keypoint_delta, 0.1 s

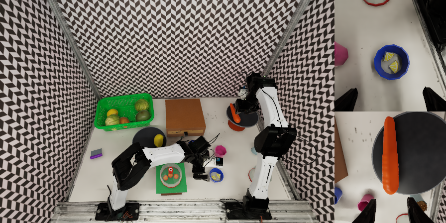R 397 693 556, -1 98 18, 100 1 -1, 44. L 188 813 284, 59 80 -12, -21 0 -98, 93. Camera 892, -1 77 63, 100 2 0

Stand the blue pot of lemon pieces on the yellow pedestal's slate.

R500500500504500500495500500 L506496499501493490513493496
